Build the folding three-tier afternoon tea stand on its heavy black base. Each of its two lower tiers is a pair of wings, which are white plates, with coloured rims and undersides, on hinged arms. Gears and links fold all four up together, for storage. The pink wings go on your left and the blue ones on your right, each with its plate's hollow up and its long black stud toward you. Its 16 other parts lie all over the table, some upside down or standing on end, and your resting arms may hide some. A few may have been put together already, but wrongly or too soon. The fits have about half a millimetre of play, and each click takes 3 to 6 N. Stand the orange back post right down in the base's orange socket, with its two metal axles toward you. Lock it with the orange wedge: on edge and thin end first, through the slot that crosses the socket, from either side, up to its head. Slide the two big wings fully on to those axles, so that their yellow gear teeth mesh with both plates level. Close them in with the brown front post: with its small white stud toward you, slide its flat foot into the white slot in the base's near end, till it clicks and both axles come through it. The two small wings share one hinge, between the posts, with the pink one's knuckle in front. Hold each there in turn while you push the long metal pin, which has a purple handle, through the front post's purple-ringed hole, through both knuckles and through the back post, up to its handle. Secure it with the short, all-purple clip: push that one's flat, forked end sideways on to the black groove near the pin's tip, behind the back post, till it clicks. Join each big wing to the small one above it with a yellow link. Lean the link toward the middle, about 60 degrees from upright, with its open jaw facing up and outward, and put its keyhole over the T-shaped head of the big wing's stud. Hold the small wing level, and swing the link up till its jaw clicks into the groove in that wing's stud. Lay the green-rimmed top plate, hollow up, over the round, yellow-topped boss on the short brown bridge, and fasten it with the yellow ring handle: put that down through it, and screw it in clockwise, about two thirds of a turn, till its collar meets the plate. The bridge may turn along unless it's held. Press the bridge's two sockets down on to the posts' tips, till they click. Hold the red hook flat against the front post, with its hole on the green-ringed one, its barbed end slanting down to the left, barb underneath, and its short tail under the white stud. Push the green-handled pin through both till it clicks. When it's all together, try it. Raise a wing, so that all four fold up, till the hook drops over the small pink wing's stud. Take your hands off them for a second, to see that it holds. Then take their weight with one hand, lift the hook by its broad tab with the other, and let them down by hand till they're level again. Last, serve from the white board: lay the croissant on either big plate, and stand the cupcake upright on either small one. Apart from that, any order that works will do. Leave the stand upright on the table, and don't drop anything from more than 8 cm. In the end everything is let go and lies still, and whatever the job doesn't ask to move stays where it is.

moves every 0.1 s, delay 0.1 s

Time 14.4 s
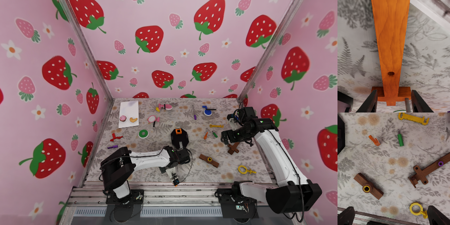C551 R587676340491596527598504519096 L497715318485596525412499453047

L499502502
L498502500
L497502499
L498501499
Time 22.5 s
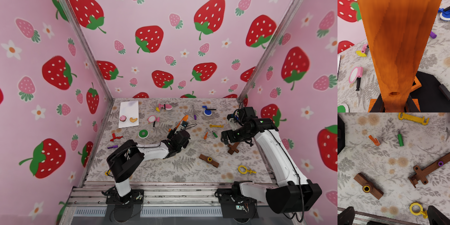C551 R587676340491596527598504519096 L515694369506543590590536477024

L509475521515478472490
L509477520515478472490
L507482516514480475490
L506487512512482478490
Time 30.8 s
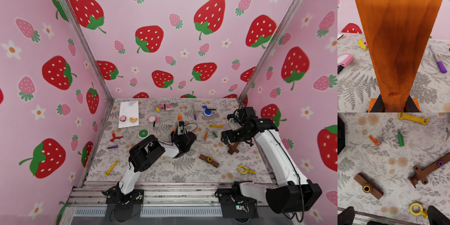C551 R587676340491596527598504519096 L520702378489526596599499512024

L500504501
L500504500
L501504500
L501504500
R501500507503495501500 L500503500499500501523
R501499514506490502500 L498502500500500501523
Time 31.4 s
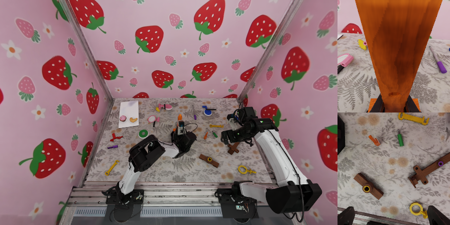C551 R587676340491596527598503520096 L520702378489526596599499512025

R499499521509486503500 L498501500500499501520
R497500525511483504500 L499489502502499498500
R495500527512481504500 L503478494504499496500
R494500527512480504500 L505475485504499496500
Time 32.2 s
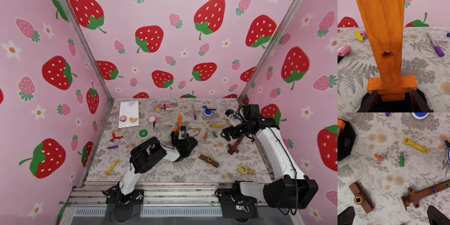C551 R587675350481590538591502542096 L522708370493531595600505506046

R496502502501497502500 L535473485499519496500
R497503501501498502500 L540473486498522496500
R497502501 L544470488498524496484
L547467489498525495484
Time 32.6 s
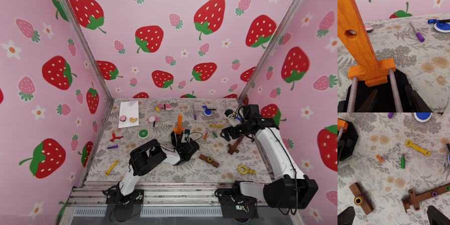C551 R586675351479590539590502544096 L529711364508538592599507488042

L548465493498525495491
L554463495498528493500
L566464496496532491500
L563463495497529488500
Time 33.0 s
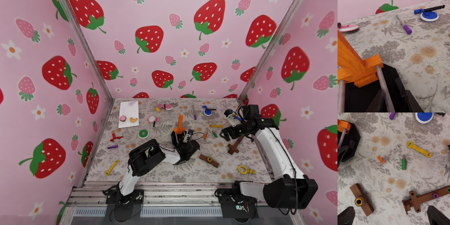C551 R586675351478589539589503545096 L533712364517545588596514474031

L566465493496531488500
L556466493499525488500
L556468495499525489500
L555469496499525489500
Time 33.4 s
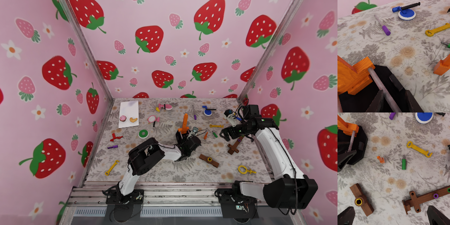C551 R586675351477589539589503545096 L542711364533550580590510457031

L555470496498525489500
L551471495498523489500
L546472494499521490500
L542473493499520490500
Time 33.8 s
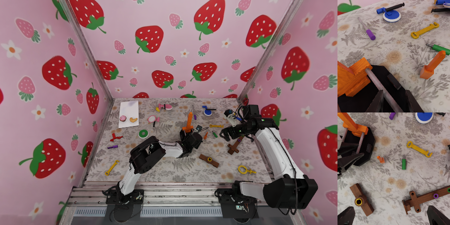C551 R586676351477589539589503545096 L549711365543553573584507446031

L540473493500519491500
L540474493500518491500
L539474493500517491500
L538475493500517491500
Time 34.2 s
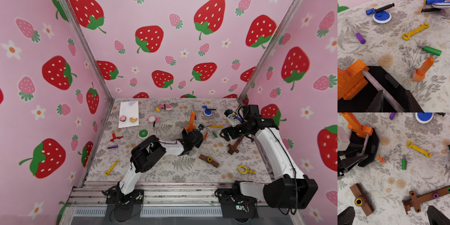C551 R586676351477589539589503545096 L553710366549555568579505439031

L534475492500515491500
L530476492501513492500
L527476492502511492500
L526476492502511492500
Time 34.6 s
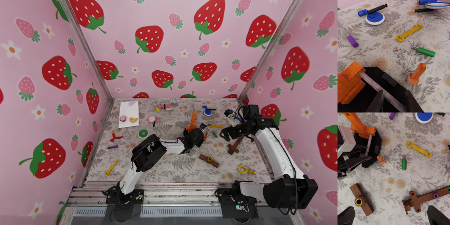C551 R586676351477589539589503545096 L556710366552556564576504435031

L526476492502510491500
L526476492502510491500
L526476492502510491500
L526476492502510492500
L526476492502510491500
L526476492502510491500
L526476492502510491500
L526476492502510491500
L526476492502510491500
L526476492502510491500
L500500500500500500500
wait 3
L505495498501502499500
L509492496501504497500
L513488494501505496500
L517484493501507495500
L524478490502509493500
L530473487502512491500
L530473488502512491500
L530473488502512491500
L530473488502512491500
L530473488502512491500
L530473488502511491500
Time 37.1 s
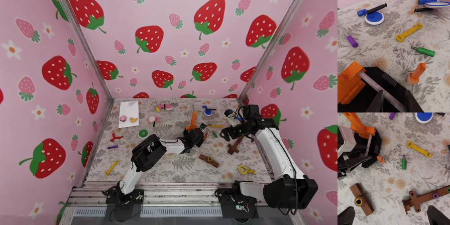C551 R586675351478589539590503544096 L556710366552556564576504435031

L530473488502511491500
L528474488503511490500
L524475489503509491500
L518477492503506492500
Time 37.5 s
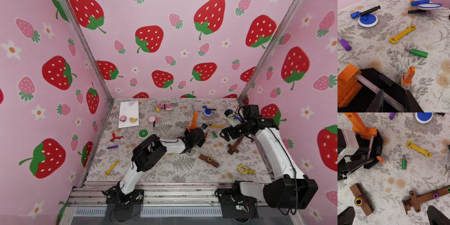C551 R586675351478589539590503544096 L561708363559555559570501429030

L500485507503498497500
L486492519503492500500
L482495522503490501500
L485496518503492501500
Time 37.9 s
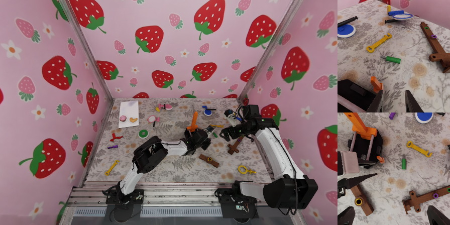C551 R586675351478589539590503544096 L567705358568551553563497422030

L490496510502494501500
L494497504501496501500
L496497501
L497497499
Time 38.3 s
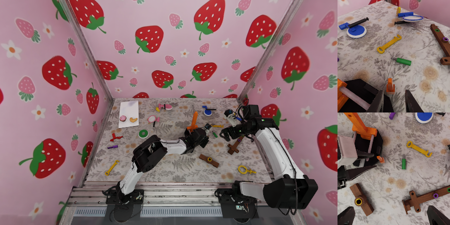C551 R586675351478589539590503544096 L565704362564550557567499426030

L498498498
L499500497
L499504497
L499506497
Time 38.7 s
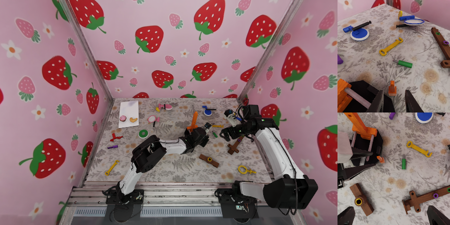C551 R586675351478589539590503544096 L564702363564549559568499427030

L499506498
L499505498
L500504498
L500503499
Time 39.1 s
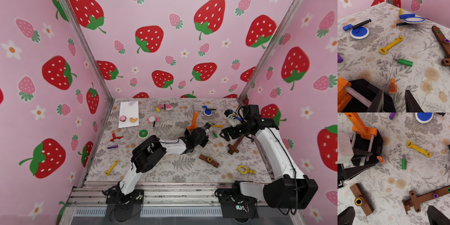C551 R586675351478589539590503544096 L564703362564550559568499427030

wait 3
L504504504
L506506507
L507507508
L509508510
L509512511
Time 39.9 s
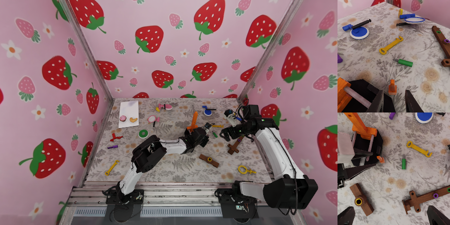C551 R586675351478589539590503544096 L564703363564550559568499427030

L509513512
L507512510
L507511509
L508511509
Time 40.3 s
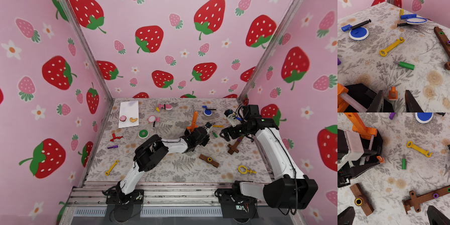C551 R586675351478589539590503544096 L566704365563550559568499427030

L508511509
L506511508
L504511506
L503509505
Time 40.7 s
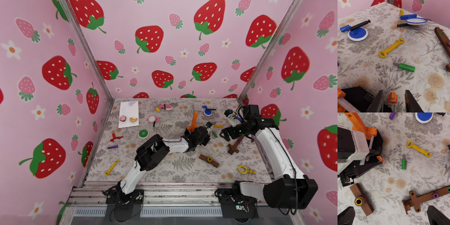C551 R586675351478589539590503544096 L567705366564550559568499427030

L503509505
L503508505
L503508505
L503508504
L502505502
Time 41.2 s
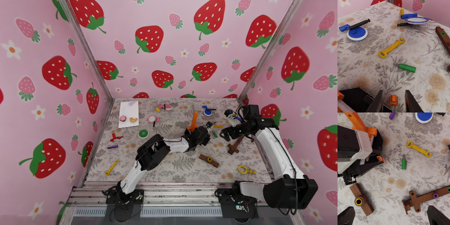C551 R586675351478589539590503544096 L568707367563550559568499427030

L501502501
hold
L501498501
hold
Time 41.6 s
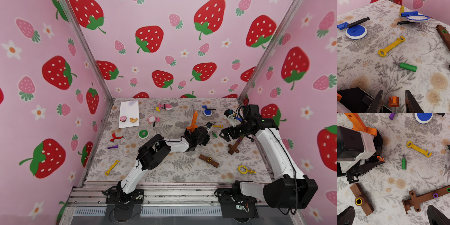C551 R586675351478589539590503544096 L568708367563551558568499427030

hold
L499501500501500500470
L499501499500500500470
L499501499500500500489
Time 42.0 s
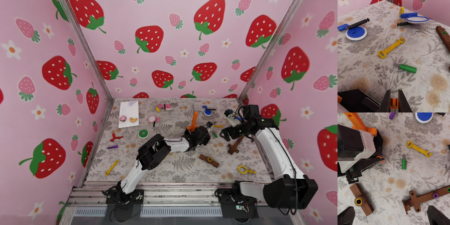C551 R586675351478589539590503544096 L568707367564550558568499427009

L499501500500500500494
L499501500500500500494
L499501500500500500494
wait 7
L499490499
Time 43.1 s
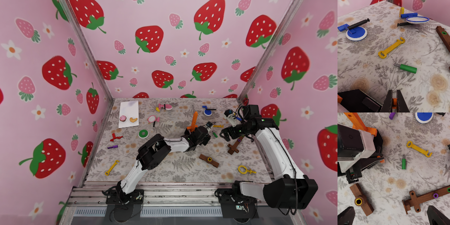C551 R586675351478589539590503544096 L568707367564550559568499427007

L498478499
L495471497499498497494
L493465494498496494494
L489457493498492489495
L486452492497489485494
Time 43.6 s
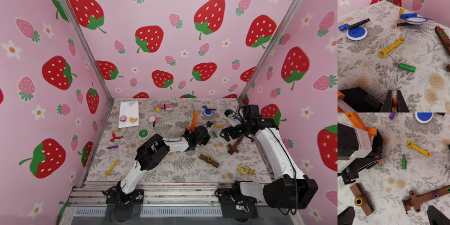C551 R586675351478589539590503544096 L567705366564550558568497427007

L482453492497487484495
L482452494497485482495
L483449494497484479495
L483446493497483476495
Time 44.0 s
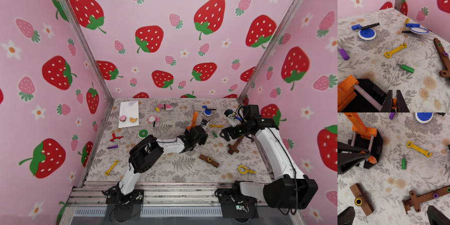C551 R586675351478589539590503544096 L561697365563546562575486435007

R495502500495504504460 L482447491497482475495
R491503500489509507460 L481448491497481474495
R487504501484513511460 L480452492497480473495
R484503503482515513480 L478457492497480473495
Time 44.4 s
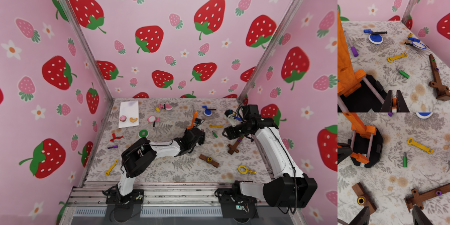C551 R586676351477591535592507540052 L555688362560538570580469448007

R482502501481516514489 L477462492496480473495
R481501499481517515500 L476465492496480473495
R481501498480517515500 L476468492496480473495
R480502497480517515500 L476471491497480472495
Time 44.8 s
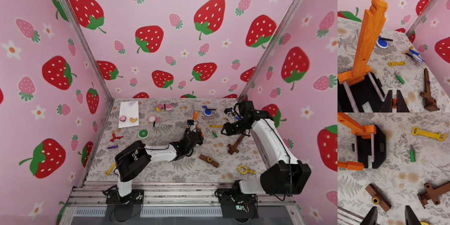C551 R583678352472593523595523522037 L549684359554531578579451464007

R481502498480517515500 L475476491497479472495
R481502498479518515500 L475479491497479473495
R481501499479518516500 L474481492496479473495
R480500499479518516500 L473481492497479472495
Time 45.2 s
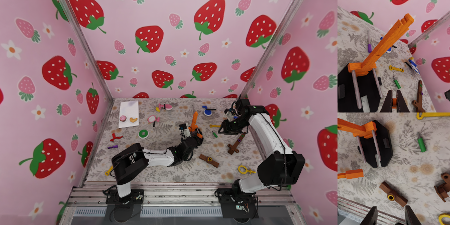C551 R579679352464593512593536500037 L542683356546525585573434480007

R480500498479518516500 L479480494498484478495
R480500498479518516500 L487481497500489484495
R480500499479518516500 L493480499501493489495
R480500500479517516500 L495482498501496492495
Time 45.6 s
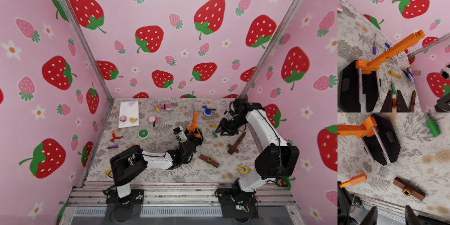C551 R574680352454589502586545476037 L538682354538521590563423492007

R481499501479518516500 L496484497501497494495
R482498501479518516500 L497484497501497495495
R482498501479518516500 L497487497501498497495
R481498501479518516500 L498493498
